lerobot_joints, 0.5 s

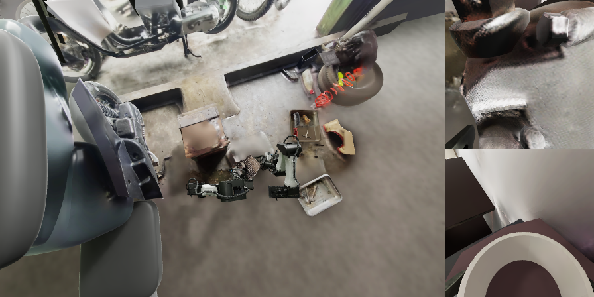R joints 8 156 23 80 -46 63, 233 -135 82, 32 77 -56, -46 -39 -80, 94. L joints -82 123 39 5 -20 -118, 96 12 100, 36 -12 -92, 54 -78 31, 94. Camera 73 141 1244, 22 1 -98, 3 -100 -1
{"right_j1.pos": 8.3, "right_j2.pos": 155.8, "right_j3.pos": 22.8, "right_j4.pos": 80.2, "right_j5.pos": -45.9, "right_j6.pos": 62.7, "right_grip.pos": 100, "left_j1.pos": -82.4, "left_j2.pos": 123.3, "left_j3.pos": 38.5, "left_j4.pos": 4.9, "left_j5.pos": -19.9, "left_j6.pos": -117.7, "left_grip.pos": 100}

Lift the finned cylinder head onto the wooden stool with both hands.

{"right_j1.pos": 8.2, "right_j2.pos": 155.5, "right_j3.pos": 22.7, "right_j4.pos": 79.6, "right_j5.pos": -45.9, "right_j6.pos": 62.6, "right_grip.pos": 57, "left_j1.pos": -81.5, "left_j2.pos": 127.0, "left_j3.pos": 38.8, "left_j4.pos": 8.6, "left_j5.pos": -19.6, "left_j6.pos": -117.0, "left_grip.pos": 57}
